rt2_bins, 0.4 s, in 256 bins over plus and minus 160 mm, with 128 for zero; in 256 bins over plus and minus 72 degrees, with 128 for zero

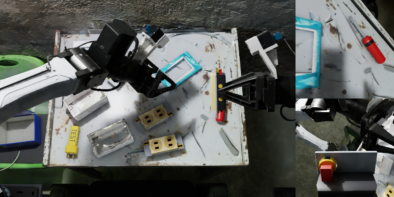R 217 -139 893, 4 98 -17, 49 -17 -86, 39. L 300 -16 762, 8 -76 -65, -70 -50 51, 85. Camera -1 -8 1504, 31 4 -95, 1 -100 -3

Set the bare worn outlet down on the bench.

0 127 128 128 128 128 128 180 101 135 160 86 145 121 74
